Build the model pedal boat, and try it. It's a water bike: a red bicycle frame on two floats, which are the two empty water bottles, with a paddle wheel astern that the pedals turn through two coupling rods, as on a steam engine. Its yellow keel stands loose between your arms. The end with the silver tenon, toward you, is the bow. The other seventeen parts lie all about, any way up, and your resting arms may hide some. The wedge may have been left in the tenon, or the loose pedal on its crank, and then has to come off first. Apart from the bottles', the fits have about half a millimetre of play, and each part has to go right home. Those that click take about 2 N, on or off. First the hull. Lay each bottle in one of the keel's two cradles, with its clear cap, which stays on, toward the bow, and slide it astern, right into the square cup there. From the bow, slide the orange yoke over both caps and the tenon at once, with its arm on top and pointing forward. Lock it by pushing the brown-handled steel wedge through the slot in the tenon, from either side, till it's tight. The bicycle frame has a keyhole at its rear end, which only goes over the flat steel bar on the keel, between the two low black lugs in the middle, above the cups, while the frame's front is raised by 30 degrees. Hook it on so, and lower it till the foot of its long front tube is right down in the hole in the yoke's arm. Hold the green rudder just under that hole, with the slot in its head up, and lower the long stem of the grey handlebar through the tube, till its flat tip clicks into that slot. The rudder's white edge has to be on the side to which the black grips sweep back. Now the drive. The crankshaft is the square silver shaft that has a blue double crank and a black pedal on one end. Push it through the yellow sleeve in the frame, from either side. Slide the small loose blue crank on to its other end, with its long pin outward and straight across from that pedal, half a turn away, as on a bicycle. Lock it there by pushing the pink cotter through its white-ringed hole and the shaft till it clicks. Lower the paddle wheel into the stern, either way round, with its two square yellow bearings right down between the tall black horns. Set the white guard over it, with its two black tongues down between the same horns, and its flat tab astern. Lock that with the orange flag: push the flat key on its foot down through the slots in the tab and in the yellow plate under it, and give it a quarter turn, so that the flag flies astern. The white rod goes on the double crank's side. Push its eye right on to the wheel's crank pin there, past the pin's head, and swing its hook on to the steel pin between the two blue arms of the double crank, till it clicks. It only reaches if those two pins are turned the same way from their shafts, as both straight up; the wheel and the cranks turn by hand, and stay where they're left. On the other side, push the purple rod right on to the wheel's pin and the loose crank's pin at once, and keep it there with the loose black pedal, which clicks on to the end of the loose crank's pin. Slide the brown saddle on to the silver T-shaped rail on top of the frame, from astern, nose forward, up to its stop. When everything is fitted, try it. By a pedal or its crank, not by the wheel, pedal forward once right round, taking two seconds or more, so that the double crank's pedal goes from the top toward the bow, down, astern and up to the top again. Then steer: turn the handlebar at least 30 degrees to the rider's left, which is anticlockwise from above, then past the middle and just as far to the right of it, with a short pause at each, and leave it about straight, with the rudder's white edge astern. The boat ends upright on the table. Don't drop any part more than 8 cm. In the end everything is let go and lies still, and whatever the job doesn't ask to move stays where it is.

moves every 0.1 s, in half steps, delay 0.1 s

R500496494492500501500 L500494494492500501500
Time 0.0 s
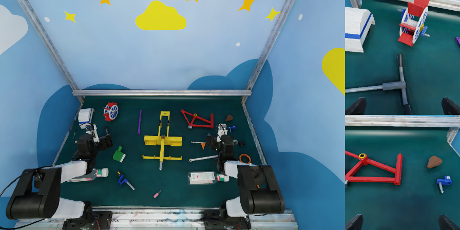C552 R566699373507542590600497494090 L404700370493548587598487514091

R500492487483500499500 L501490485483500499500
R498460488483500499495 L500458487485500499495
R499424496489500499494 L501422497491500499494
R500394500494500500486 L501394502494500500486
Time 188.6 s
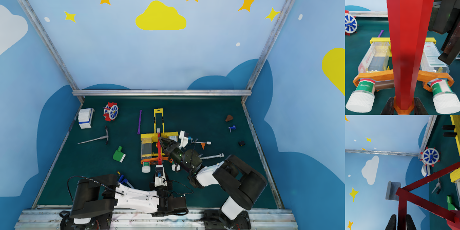C552 R485671350427490568495599509011 L487697324494524597600498506023

R506504513506504494491 L508496485505504503490
R506506513506504494491 L508496485505504503490
R506504513506504494491 L508496485503504503490
R506504513506504494491 L510496484505504503490
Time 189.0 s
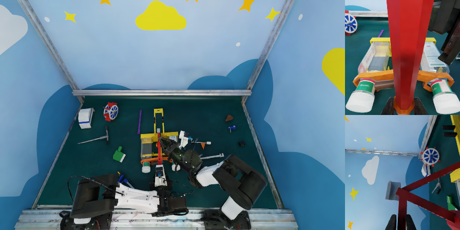C552 R485671350427490568494599509011 L487697324494524597600498507023

R506504513506504494491 L508496485505504503490
R506506513506504494491 L508494485505504503490
R506506513506504494491 L508496485505504503490
R508502512506504494491 L508496485505506503490
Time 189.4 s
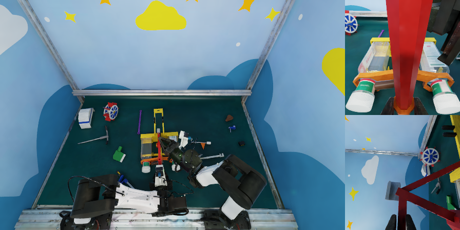C552 R485672351427490567495599510011 L487697324494524597600498507023

R508502512504504494491 L510496484505506503490
R508502512504504494491 L510496484505506503490
R503502503501502497491 L504498494503502501490
R496500495498498501491 L499498504500498500490
R499500496
R499500496
R499500496500498500516 L496498501500498500516
R499498496500498500516 L494498502500498500516
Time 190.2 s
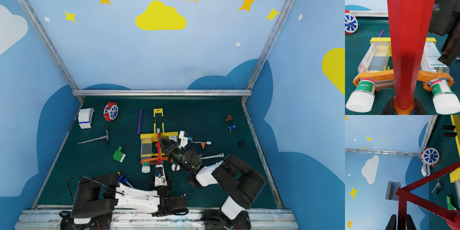C552 R485672351427490567495599510011 L487697324494524597600498507025

R503496491501498502513 L490496495501498502512
R509480482505498509500 L489494487
R517482475505496509500 L493490477
R525484467502496508500 L496488470500498500500
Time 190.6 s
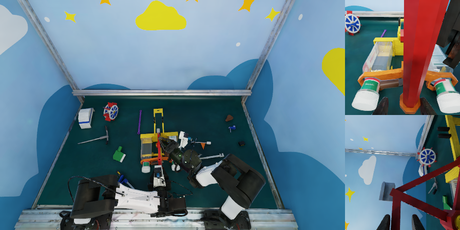C552 R485674351427492568497600509025 L485697323493524597600499508038

R533488458502494506500 L498490463
R536492455502494506500 L500494460500498506500
R524490463502494506500 L491490465497498511500
R508468474508494510500 L486478475494498515500
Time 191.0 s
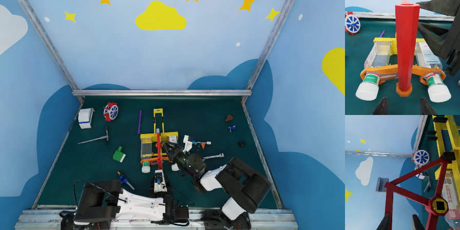C552 R491678347428497570501600505026 L487694316494523597600497507038

R500448481511492515500 L489454487494496508500
R499444484514492517500 L498432494496498499500
R499446484514492517500 L503434497
R499446484514492517500 L501422497497500490500
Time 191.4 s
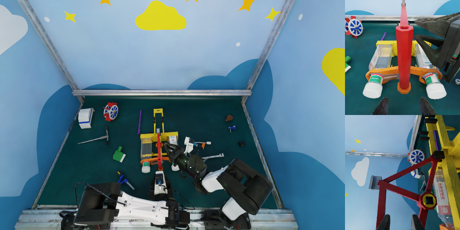C552 R492679346428499570502600504026 L488687314494524597600498507038

R497450484512492517500 L499416498496500489500
R498458486511494515500 L500412500498500488500
R497472490508496510500 L490412514493492485500
R498484494504498507500 L478418530487484485500
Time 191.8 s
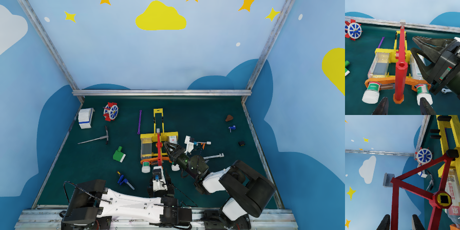C552 R492674345427492568497600508026 L489675314496525597599489507038

R499492496 L470434537485482486500
L454450553481474487500
L446466560478472490500
R498506501 L452480553479474494500
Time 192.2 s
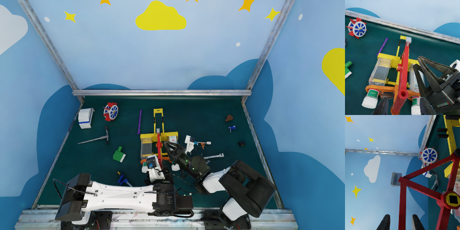C552 R492672345427489568494599510026 L486664320489531594596479518038

R498506501 L448490555475472493500
R498506501 L444496554472472492500
R498506501 L452498545475476493500
R498506501 L446498547474476492495
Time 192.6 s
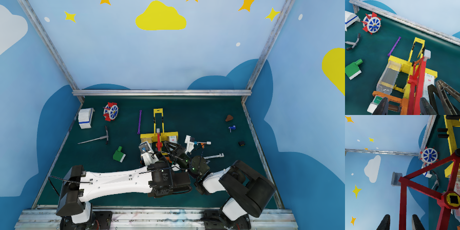C552 R492672345427489568494599510026 L478662330476541588591477536038

R498506501 L444500548475474489495
R498506501 L452500541477478488500
R498506501 L449502544479476486500
R498506501 L445504545475474483500
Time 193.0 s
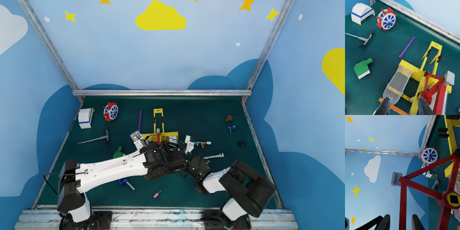C552 R492672345427489568494599510026 L470663338465551579583477551034

R498504501 L453502536480478485500
L450502541479476482500
L447506543479476480500
L457504535481480481500
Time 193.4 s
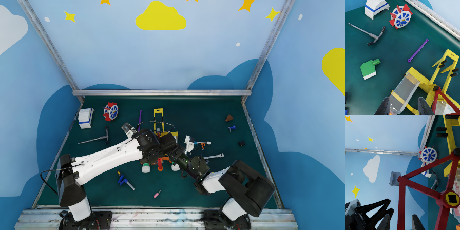C552 R492673345427489568494599510026 L461664345458560568572477566034

L449506536482478478495
L447508536482478476495
L456506531484482478500
L450504535488480475500
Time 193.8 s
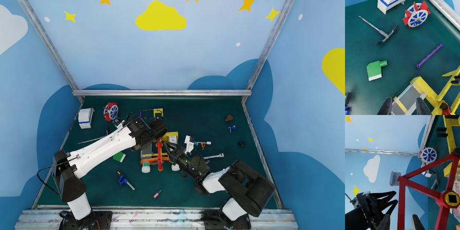C552 R492673345427489568494599510026 L451665351453569555559479578029

L449504536487480473500
L458502533489482474500
L450500535491480471500
L449504536492480469500
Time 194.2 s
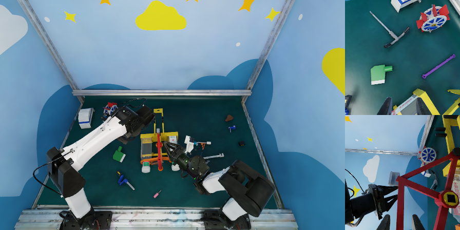C552 R492673345427490568495599509026 L440666357453577543545479587029

L456506531493484471500
L450506533494482468495
L449504536496482468495
L455502536498484469500
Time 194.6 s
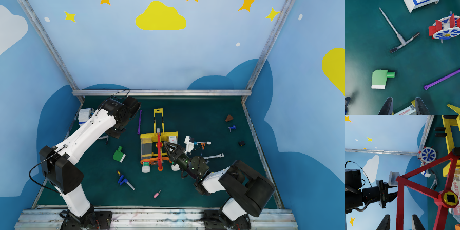C552 R491673345427490568495599509026 L430668361456584532530480593026

L449504538500482468500
L447508538500484466500
L451510537500486468500
L445514539503484470500
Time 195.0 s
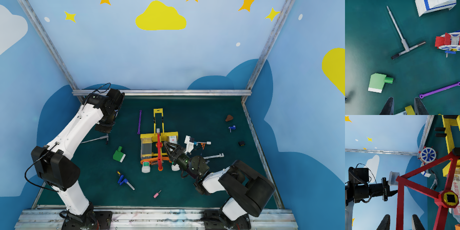C552 R491673345427490568495599509026 L418668364464590524514479597025

L444520541503484470500
L447522543505486469500
L441528544505486469500
L440530543507486470500
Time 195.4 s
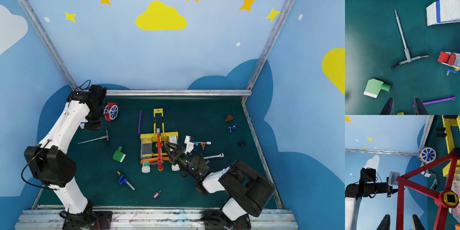C552 R491673345427490568495599509026 L406671367472594518498480598025

L438534543507486470500
L461526540508492479500
L470542537504494480500
L472556536502496480500
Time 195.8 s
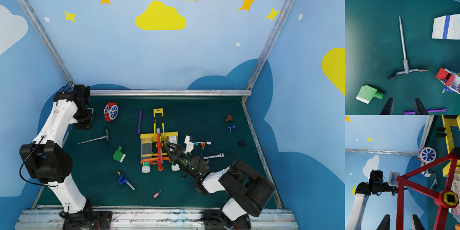C552 R491673345427490568495599509026 L395675369480597515484482597025

L465572535500494479500
L467562528499494484500
L480574521496498487500
L494582519493502485500
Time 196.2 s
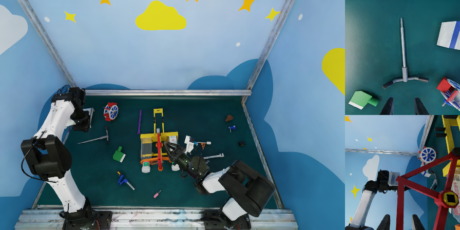C552 R491673345427490568495599509026 L389683371486598511477486596025

L499598515489502485500
L499582515491502486500
L493578511493500485500
L490568508496498487500
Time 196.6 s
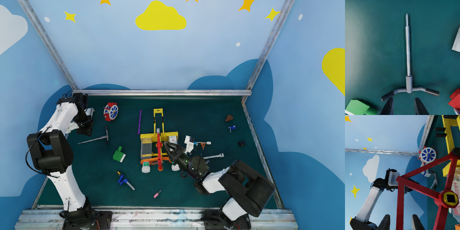C552 R491673345427490568495599509026 L389695372490599504476493597025

L487570506494498487500
L491568505494500487500
L496552508496502489500
L490536509501500489500
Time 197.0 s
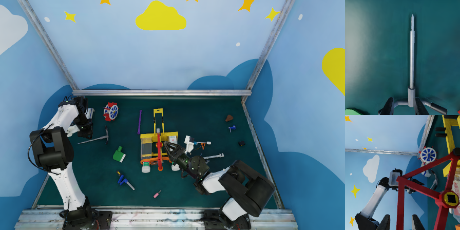C552 R491673345427490568495599509026 L387703372494600500474499597025

L484526516503500491500
L480522517505498490500
L479522519506498492500
L482516523508500491500
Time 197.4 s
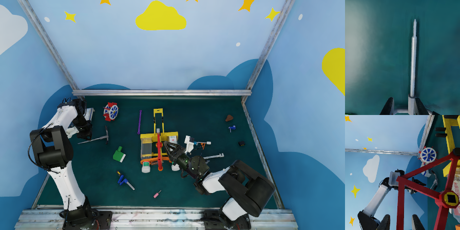C552 R491673345427490568495599509026 L385706371496600498472500596025

L483512526508500493500
L481512527508500493500
L485512524508500493500
L490512520506500494500
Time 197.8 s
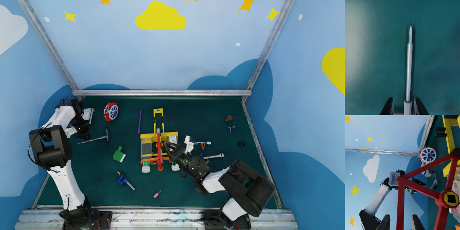C552 R491673345427490568495599509026 L383706373498600500471500596025

L495510518506502494500
L497508518506502494500
L497508518506502494500
L497508518505502496500
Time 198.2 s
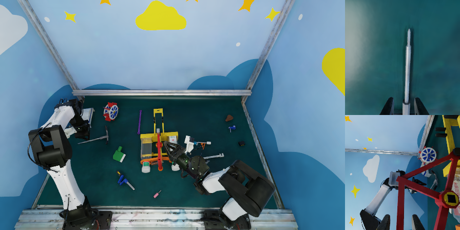C552 R491673345427490568495599509026 L382707373498600500471499596025

L496508514505502496500
L499506509
L499502504
hold
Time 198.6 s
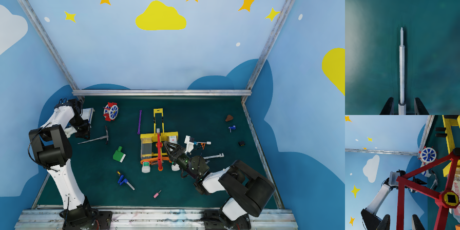C552 R491673345427490568495599509026 L382708375500600502471498596025

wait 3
L496516499
L494528500499502503500
L491534499
L494538494
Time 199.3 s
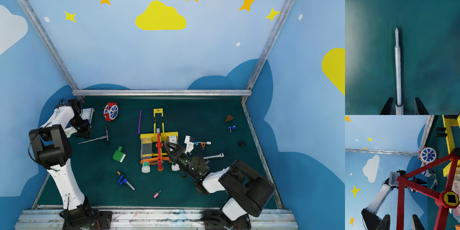C552 R491673345427490568495599509026 L381709376500600504472496596025

L497534490
L499530490
L499526492
L499524492
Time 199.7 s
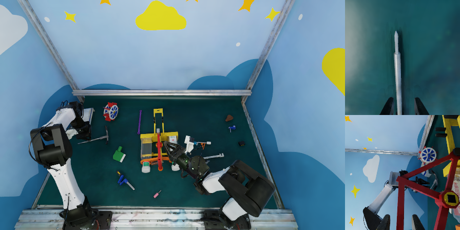C552 R491673345427490568495599509026 L381713376500600504472497596025

L501524491
L503526489494500500500
L503522489
L503516489
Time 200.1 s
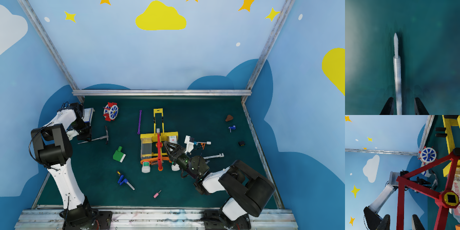C552 R491673345427490568495599509026 L381715375500600503472497596025

L503510491
L501506491
L501506491
L503506491
L503506491
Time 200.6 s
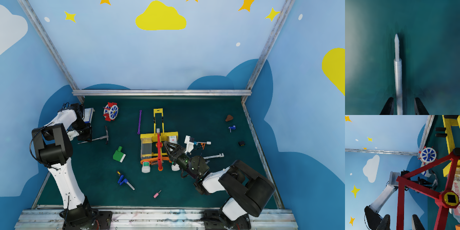C552 R491673345427490568495599509026 L381716375501600503472498596025

L502504493
hold
hold
hold
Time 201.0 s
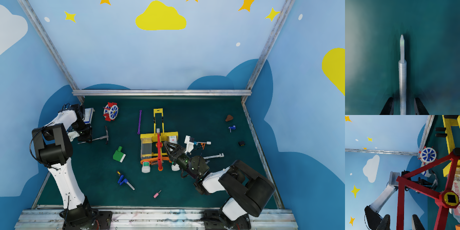C552 R491673345427490568495599509026 L381717374501600501472499596025

L497498499501500502476
L497498499501500502476
L498498501501500502492
L498498501501500502495
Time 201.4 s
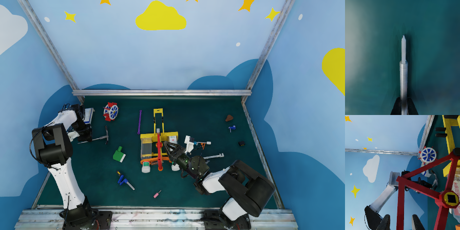C552 R491673345427490568495599509026 L381717374501600501472499596006

L498498501501500502495
L497498499501500502495
hold
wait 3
R506476523500498500500 L508478499500504500495
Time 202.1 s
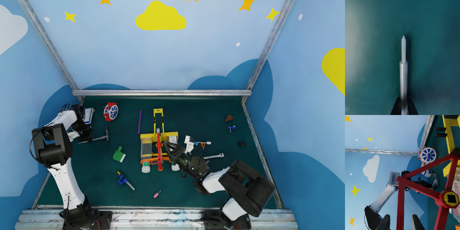C552 R491673345427490568495599509026 L381717374501600502472499596006

R509450547 L519456500499508498495
R519430557 L528444510504512499495
R521434550497494499500 L541432522510518499495
R521456537492492494500 L547426540517520501495
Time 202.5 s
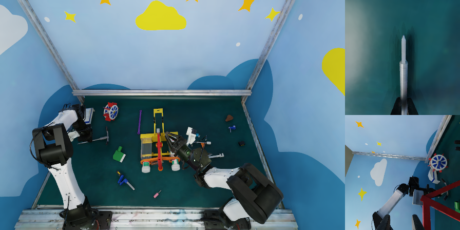C552 R494661352429483569491598516026 L383716373500600499475501597006

R513486527489492491500 L540434538516516499495
R524466528489492493500 L555422545523522499495
R540440531492492494500 L573410550527530500495
R555406526498494492500 L596390557534538500495
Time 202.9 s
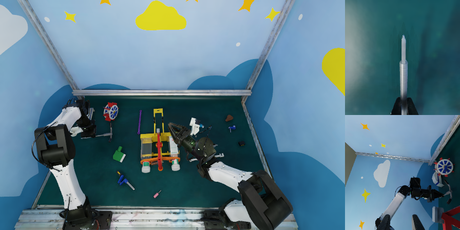C552 R498652358428484567493598516026 L389710377499600505484495599006

R557394515499492490500 L611374563540542500495
R547402491502492480500 L613372558542542499495
R540412481504492473500 L611374550539542498495
R522428465510494465500 L612378541541542497495
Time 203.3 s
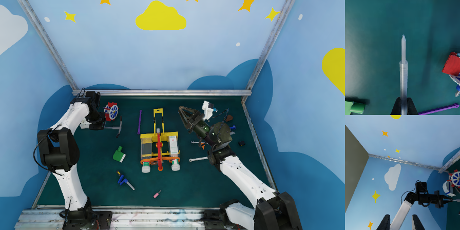C552 R509627360428478566495596526026 L406696384499598520505480598006

R510438461516496459500 L615376536541542497495
R498466463516496459500 L607384526539538496495
R495486470514498460500 L596390523536536495495
R494500477511500463500 L587398520535532493495
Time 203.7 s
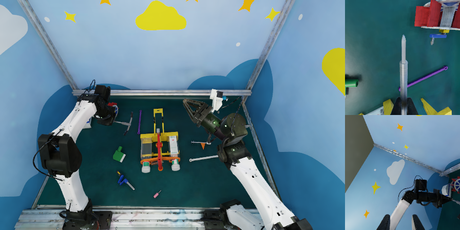C552 R511611353424479562508591541026 L422683386504595532524468592006

R496510487506502473500 L561418518529524493495
R494502483509502476500 L564416515529524493495
R491496478512500477500 L571410513530526490495
R491482473517500475500 L585402510534530489495
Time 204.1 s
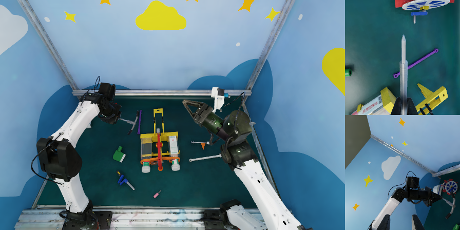C552 R511609350422485561520586547026 L431677385508592538534461586006

R496484480513502481500 L571408513532524489495
R496490480514502479500 L572402508534526489495
R492498482513502477500 L573402506534526487495
R490496482517504474500 L585396502537530486495
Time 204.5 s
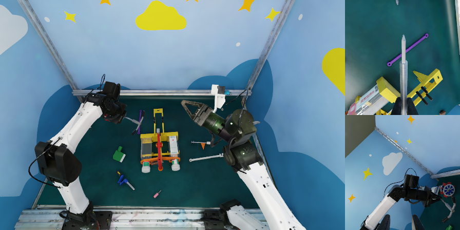C552 R510604345420485559527578557026 L440671383512589544542455579006

R494498487512504479500 L573406504534526487495
R496498487515504480500 L573406499534526487495
R495498485517504480500 L576408494533528485495
R491494480518502477500 L586402487535532484495
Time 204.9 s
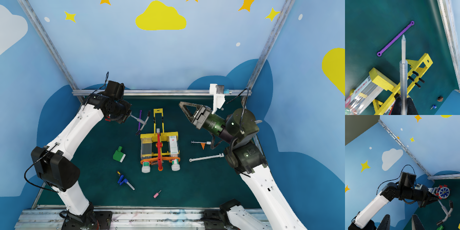C552 R508601341419487557534568564026 L448663380519585550549448570006

R493496485513502481500 L571412492531526486495
R495496485515504480500 L569414486531526486495
R495502485516504478500 L572416483530528484495
R492502482519504475500 L584410473532532483495
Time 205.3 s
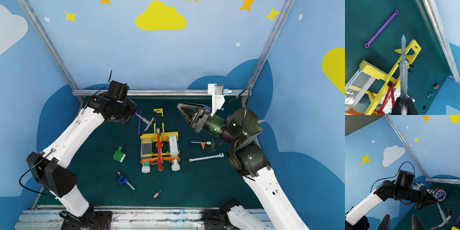C552 R506598337417488555539558572026 L457656377526579555555441559006

R497504490515504480500 L570420482530528484495
R496502489515504480500 L567416478530528484495
R494504487517504480500 L567416474530528482495
R490500482520502477500 L581410463534534481495
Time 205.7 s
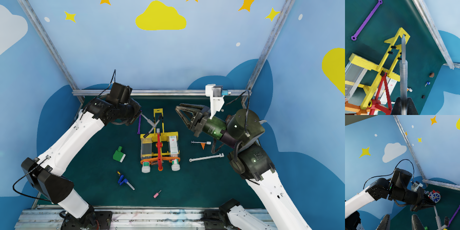C552 R505596334416489553544545578026 L465650372534574558560436548006

R494504489513504483500 L569418471530528482495
R497504490515504480500 L563414469530528482495
R496508489516504478500 L564410464531530479495
R495506485519504475500 L573406453533534479495
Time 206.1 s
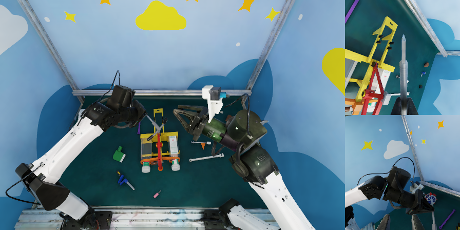C552 R504594330415490551546532583026 L472645366542569559563431536006

R495508491513504481500 L562414463529528480495
R497510490515504480500 L558410460529528478495
R496508487518502477500 L559412454529528478495
R494506483520502477500 L562412444529532478495
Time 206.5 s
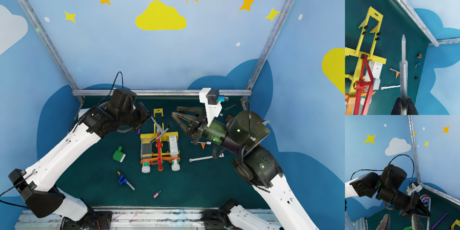C552 R503593326414492550548519586026 L478639359550563560564427524006

R494502475527502472500 L550420459524526477495
R495506472529502467500 L532432481519518481495
R496508468532502462500 L524444496515512482495
R498508469534502462500 L525450498514512485495
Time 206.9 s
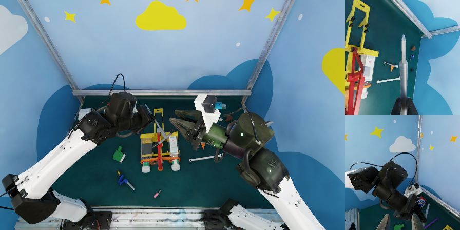C552 R501590320412494547547499588026 L482635353556559558563424516007

R496516470535502459500 L525450498513512483495
R498524473534502455500 L523450499513512483495
R500530473533502453500 L521454500512510486495
R504530473533502453500 L515460499511506488495
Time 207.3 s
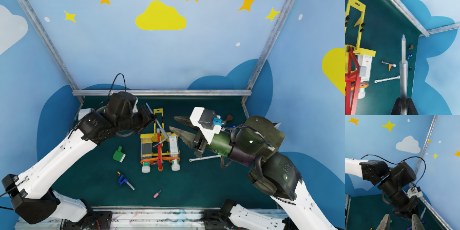C552 R501587312410498543542472587026 L484634353559557558562422513007

R505538475533502452500 L508466499508504491495
R504548480529502446500 L504472499506502494495
R501552483526502445500 L502480499505500496495
R499558484521502443500 L500490500
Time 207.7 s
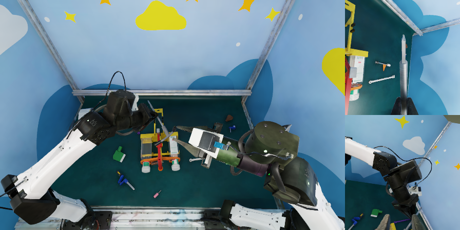C552 R503587304408506540531449580026 L485630353563552558559420509007

R496572489512508439500
R498584492504514436500
R495592504504522434500
R494598515506528433500
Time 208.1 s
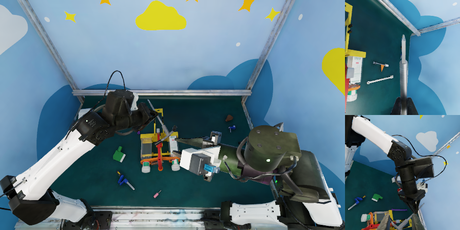C552 R502591297410523537515436576026 L486629352563551558558419508007

R489596525514528434500 L499502503
R486588528520526439500 L497504503
R486580534524522444500 L497504503
R485574537528518445500 L499506503
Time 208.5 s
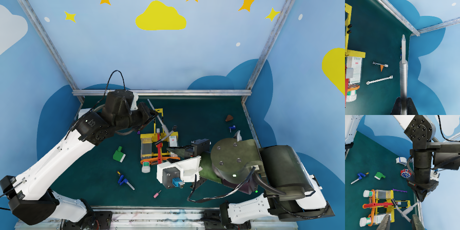C552 R497602298423544546500428570026 L486628352563551559558419508007

R479574545531512446500 L498506501
R478570547533506445500 L498506501
R473580553530500444500 L500506500
R469590559527498441500 L500506500
